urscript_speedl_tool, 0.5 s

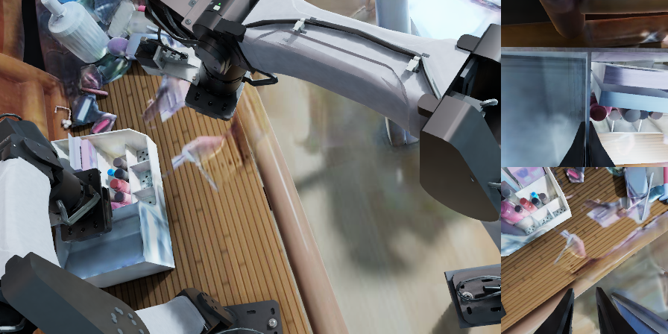R -200 539 312, -44 89 14, 31 0 95, 29. L -410 606 154, -16 99 -2, -24 -2 97, 3. Camera 1058, -24 91 33, 97 25 0

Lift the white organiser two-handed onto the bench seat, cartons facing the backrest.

speedl(in_tool([0.001, -0.001, 0.001, 0.00, 0.00, 0.00]), a=5) # right
rq_move(171) # right
speedl(in_tool([0.000, 0.000, 0.000, -0.01, 0.00, -0.01]), a=5) # left
rq_move(255) # left
